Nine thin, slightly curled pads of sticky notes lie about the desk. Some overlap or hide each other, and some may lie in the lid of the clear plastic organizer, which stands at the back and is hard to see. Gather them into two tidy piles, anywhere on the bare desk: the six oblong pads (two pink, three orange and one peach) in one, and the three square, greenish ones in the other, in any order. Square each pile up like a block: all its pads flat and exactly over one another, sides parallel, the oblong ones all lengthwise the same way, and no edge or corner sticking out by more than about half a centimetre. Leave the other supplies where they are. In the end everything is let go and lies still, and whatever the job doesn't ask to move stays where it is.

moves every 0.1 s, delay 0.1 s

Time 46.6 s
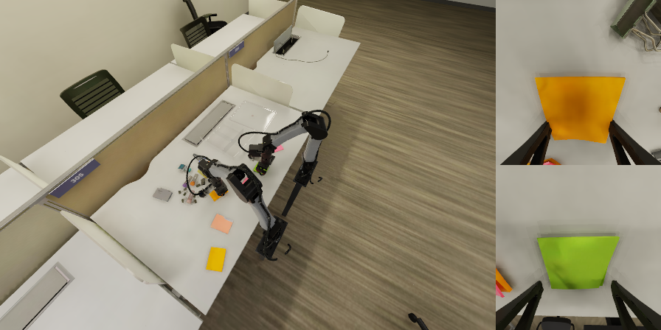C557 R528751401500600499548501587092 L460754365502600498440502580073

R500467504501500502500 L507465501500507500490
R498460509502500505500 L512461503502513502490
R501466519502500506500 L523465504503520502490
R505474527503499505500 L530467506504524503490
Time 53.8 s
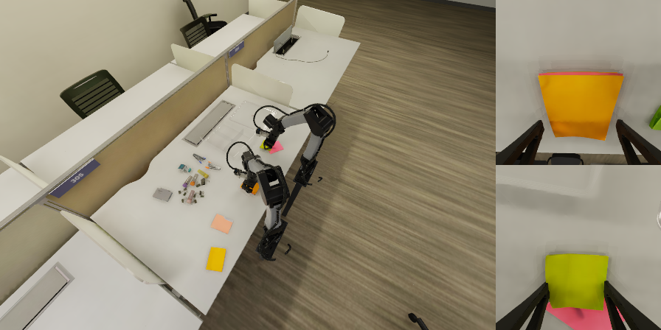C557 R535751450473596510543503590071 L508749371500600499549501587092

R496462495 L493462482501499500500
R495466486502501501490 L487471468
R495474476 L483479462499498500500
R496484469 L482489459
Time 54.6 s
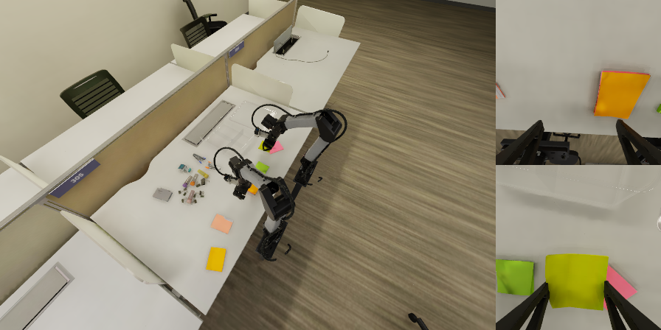C557 R531740437471595510540503592071 L496739355500600499543501590092

R500499471502507499490 L484499461500502500500
R500499472502507499490 L484499461
R500498473502507499490 L484499462500502500500
R499498474502507500490 L485499462
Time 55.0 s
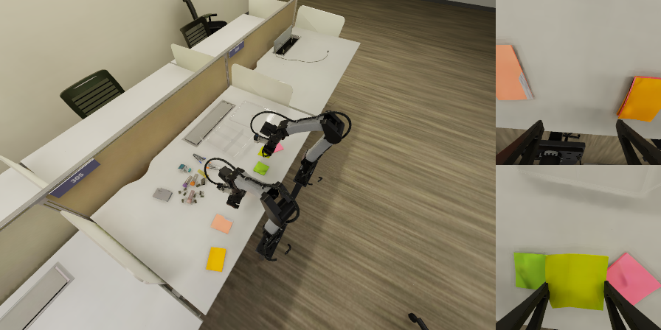C557 R529740424471595509541503591071 L487738341500600500540501592092

R499498474503507500490 L485499462500503500500
R500499474503508500490 L485500462500503500500
R499498474503508500490 L485501463
R501498485503508500490 L493501476501504500500
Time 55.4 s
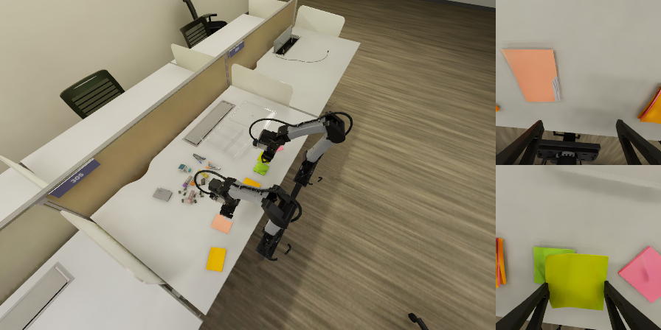C557 R528740413472595510541503591071 L480738329500600499537501593092

R501498488503508500490 L494503480501504500500
R501498489503507500490 L494504482501503500500
R500498487503506500490 L492505481
R501498492503505500490 L495506487
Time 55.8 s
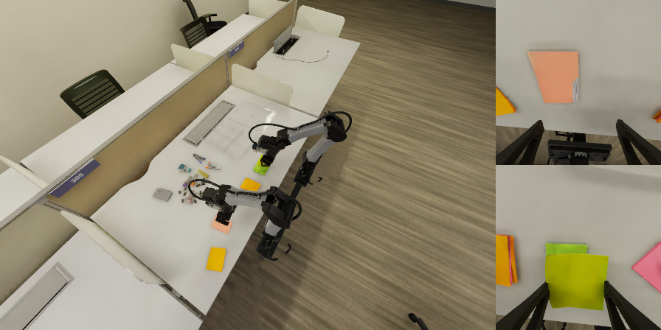C557 R528740408472595511544503590071 L477738323499600499538501593092

R501498496503506500490 L497508491
R500498497503505500490 L498510493
R500498495504504500490 L498512492
R499498496504504500490 L498511494
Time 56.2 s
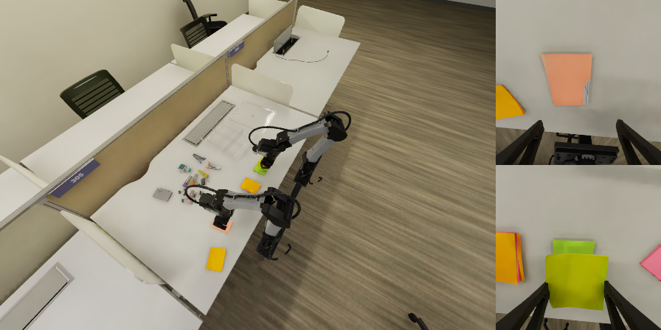C557 R527740404472595511545503589071 L474740318499600499538501592092

R499498497504504500490 L498510495
R499498498503504499490 L498509495501500500500
R499498498503503499490 L499510495
R498497498503503500490 L500510496
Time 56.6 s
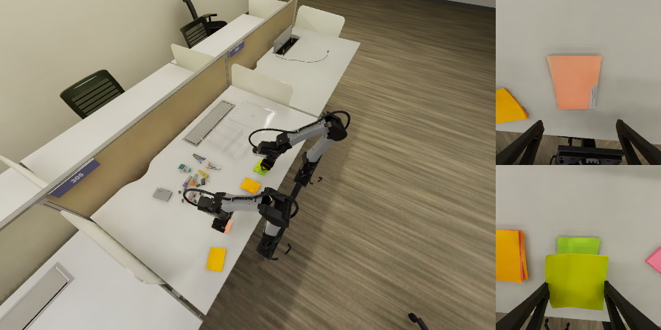C557 R528741402473596511546503589071 L473741316499600500538501593092

R497495500504503501490 L501508498
R496495502504503501490 L502506499
R496495504504503501490 L502505500
R496495504504502501490 L503505501
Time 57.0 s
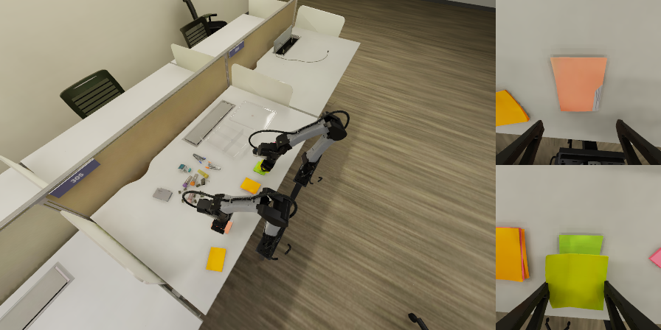C557 R528741401473596511547503588071 L472742315499600500538501593092

R496494504504502501490 L504504501
R496494504503502501490 L504504501
R496495503503502501490 L503503501
R497496503 L502502501
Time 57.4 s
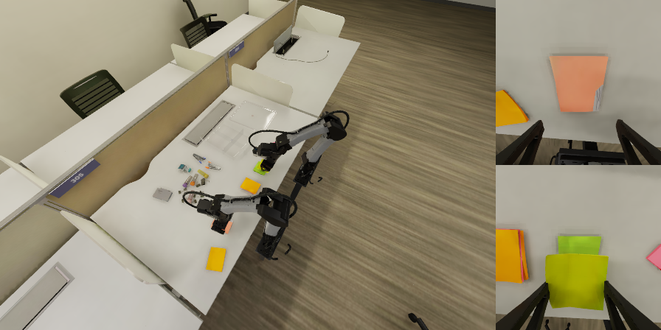C557 R527740402473595514548501588071 L473743315500600499538501592092

R499499502
hold
hold
hold
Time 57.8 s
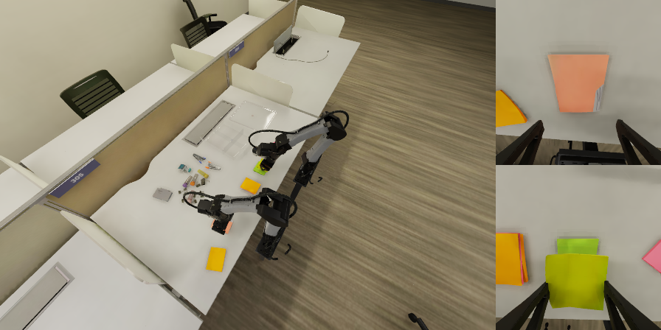C557 R527740402473595516549500587071 L473744315499600499538501592092

hold
R496504502 L487504506
R493507505 L476507511
R492508505 L473507512
R491508506500499501490 L470506513
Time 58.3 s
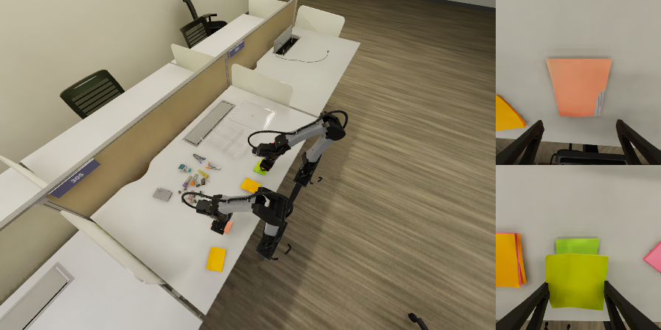C557 R527742403475595516549498587071 L469747316502600499538500592092

R491508505 L473504513502500503500
R492508504 L477505513502499503500
R493510503 L481506511
R495510503 L485506510
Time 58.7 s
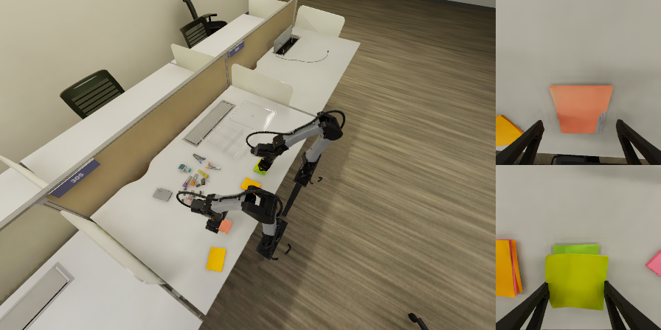C557 R525743404474595516549498587071 L464749318501600499539500592092

R497510502499499500490 L486505509
R500512502 L488505508
R502513501 L490505508
R503513501 L492504507
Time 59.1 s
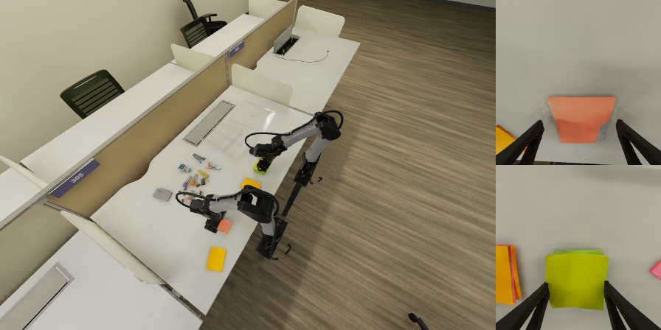C557 R523745405473595517549499587071 L462751318501600499538500592092

R505514500 L494506507
R505515500 L495508506
R505513500 L497507505
R505511500 L499506505
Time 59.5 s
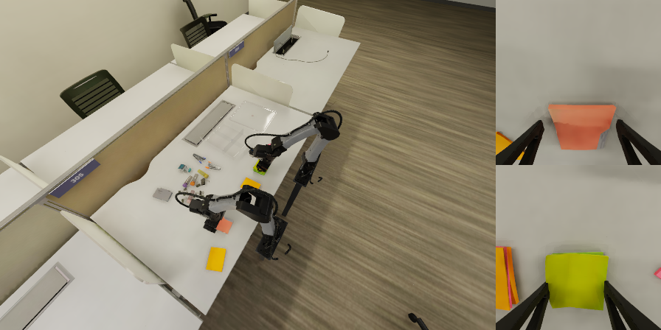C557 R523747405473595517549499587071 L460753319498600500538501592092

R505509500 L501504504
R505508500 L502504504
R506508500 L502504504
R506508500 L502503504
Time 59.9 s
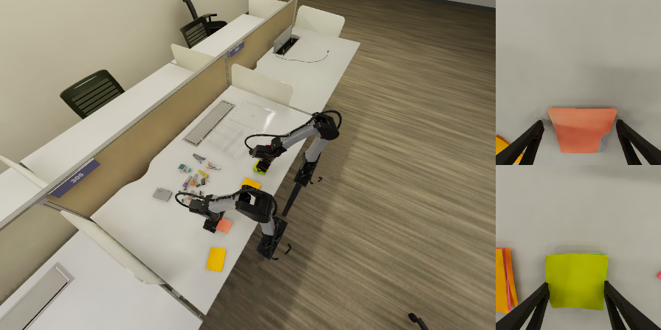C557 R522748405473595517549499587071 L460753319498600500538501592092

R505507500 L502503504
R503504499 L501501502
R500501499
hold
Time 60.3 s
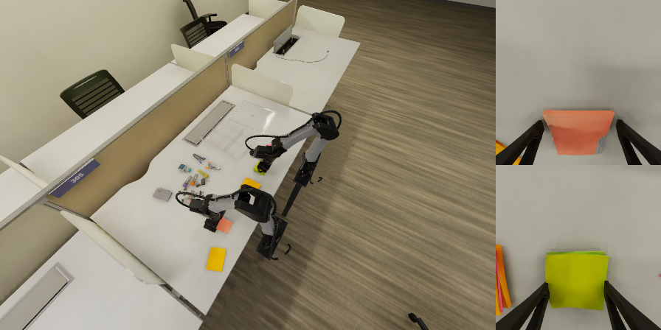C557 R524749405474595516548499588071 L460754320499600501538500593092

hold
hold
hold
R500500500500500500523 L500500500500501499469
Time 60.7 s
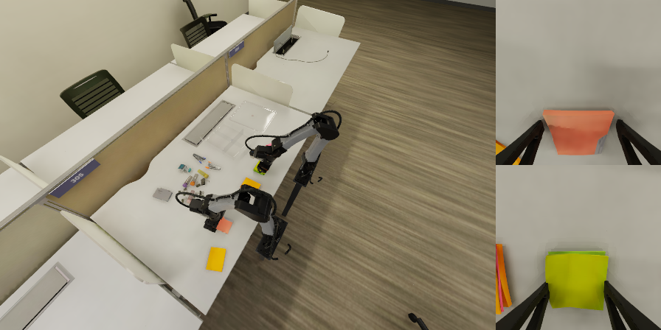C557 R524749405474595515548499588071 L460754320499600501538500593092

R500500500500500500523 L500500500500501499469
R500500500500500500516 L500500500500501500483
L500500500500500500488
L500500500500500500488
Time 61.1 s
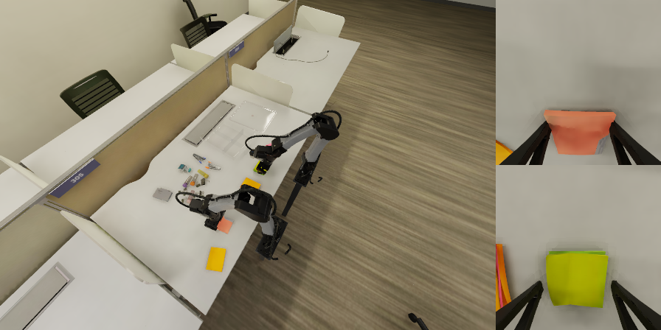C557 R524749405474595515548499588092 L460754320499600500538500593074

L500500500500500500488
R500488500 L500486500
R500476499 L500473500
R502466504500496499500 L504464507
R503459509499491500500 L506459514
R511467518498487498500 L515464524501502503490
